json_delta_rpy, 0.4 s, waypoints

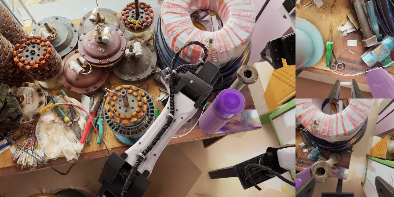R 275 -353 310, 45 -1 -89, 0 -100 1, 94. L 269 -81 117, 17 2 -98, 8 -100 -1, 19. Camera 88 86 870, 31 -12 -94, -36 -93 0

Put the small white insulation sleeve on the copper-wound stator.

{"right": {"position": {"x": 0.0, "y": 0.0, "z": 0.1}}, "left": {"position": {"x": -32.7, "y": 52.2, "z": 98.3}, "rotation": {"roll": 1.0, "pitch": -7.8, "yaw": -0.3}, "grip": 0.18}}
